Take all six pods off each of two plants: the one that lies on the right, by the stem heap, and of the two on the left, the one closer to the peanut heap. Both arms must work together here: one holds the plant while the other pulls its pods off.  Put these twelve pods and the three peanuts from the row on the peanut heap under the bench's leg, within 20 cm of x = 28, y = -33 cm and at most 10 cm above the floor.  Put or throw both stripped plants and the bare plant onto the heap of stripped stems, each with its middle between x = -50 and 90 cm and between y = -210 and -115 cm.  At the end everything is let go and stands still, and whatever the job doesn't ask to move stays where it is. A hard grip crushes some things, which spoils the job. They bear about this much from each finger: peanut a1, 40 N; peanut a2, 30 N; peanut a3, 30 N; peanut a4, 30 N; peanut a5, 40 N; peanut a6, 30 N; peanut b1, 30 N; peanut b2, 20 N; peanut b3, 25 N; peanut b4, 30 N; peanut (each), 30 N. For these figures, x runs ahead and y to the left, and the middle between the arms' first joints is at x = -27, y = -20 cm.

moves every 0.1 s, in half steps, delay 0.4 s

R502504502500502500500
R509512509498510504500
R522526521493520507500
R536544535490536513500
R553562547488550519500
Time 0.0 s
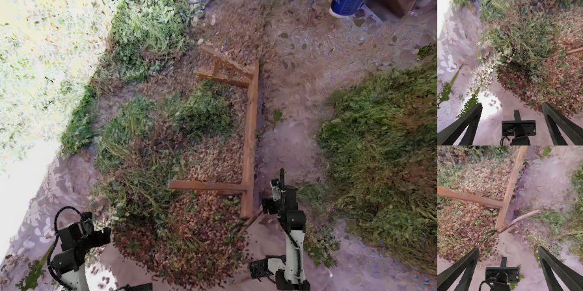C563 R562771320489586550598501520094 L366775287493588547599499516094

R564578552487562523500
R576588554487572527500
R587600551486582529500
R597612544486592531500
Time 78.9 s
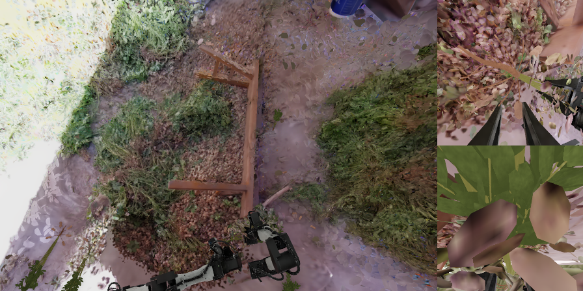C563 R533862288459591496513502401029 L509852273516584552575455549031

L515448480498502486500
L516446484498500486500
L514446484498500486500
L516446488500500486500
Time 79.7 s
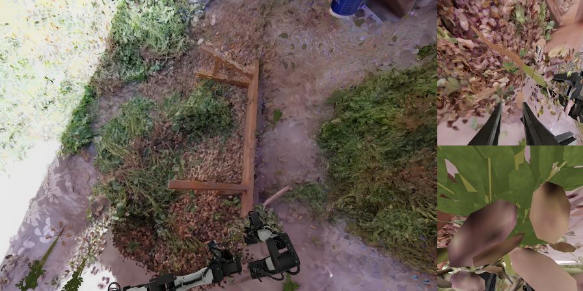C563 R533862288459591496513502401029 L510850269520584550572453551032

L496512502
L498510502
L498510502
L500508502
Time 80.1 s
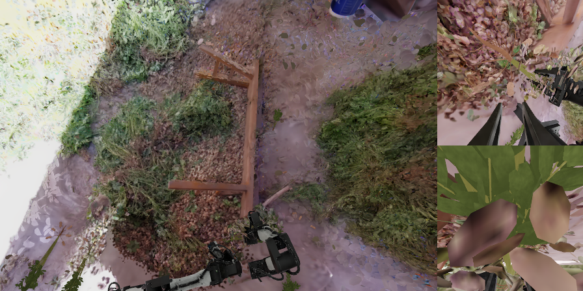C563 R533862288459591496513502401029 L512844268524583550569449551032

L500508502
L500508502
L500508502
L500506502
L500506502
L500506502
L500506502
L500506502
L500506502
L500506502
L505518507
L511528511
L520544521500498498500
L531546528
L535524528501500490500
L533508530501500488495
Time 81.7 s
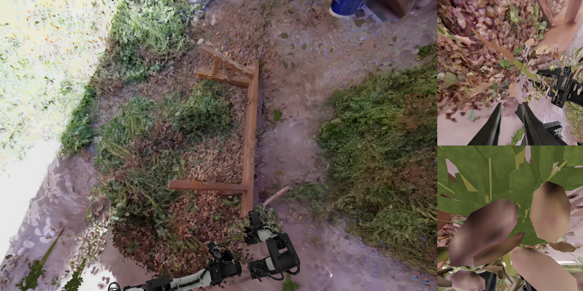C563 R533862288459591496513502401029 L511846268522584550570451551032

R495498495 L528508534501500490495
R493498495 L528512534501500490500
R493498493 L524516531501500492500
R495498491496500503490 L518510530503500492500
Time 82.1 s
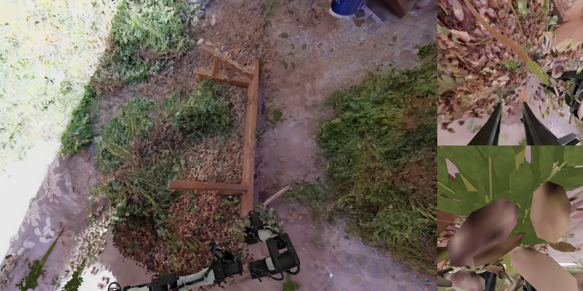C563 R534863289461592497513503401029 L512854268520585549571453552031

R499500494 L517498524503502494500
R499500494 L522486517503504492500
R501500494 L521484511503504492500
L519486510503504492495
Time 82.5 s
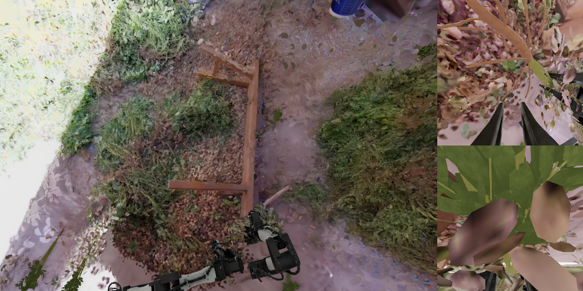C563 R534862289459591497513503401029 L513858271520585549570452553027

L519488510503504494495
L517488510503504494494
L515490510501502494494
L509494507500502496494
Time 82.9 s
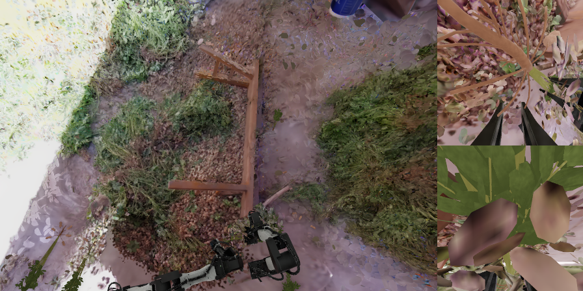C563 R533862289459591497514503401029 L514858272521584550570452553026

L505496505500500498494
L504498500500500500495
hold
L498502498
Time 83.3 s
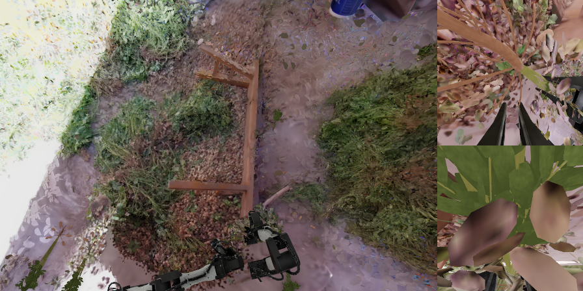C563 R533862289459591496514502401029 L515857273523584550570450552019

L495506495
L495506495
L499508492
L501508488
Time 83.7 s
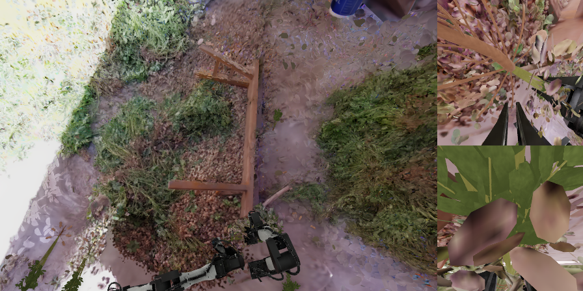C563 R533862288459591496514502401029 L516856274524583551569449551012

L508506483
L510504481
L511500477
L509502473
L505502474
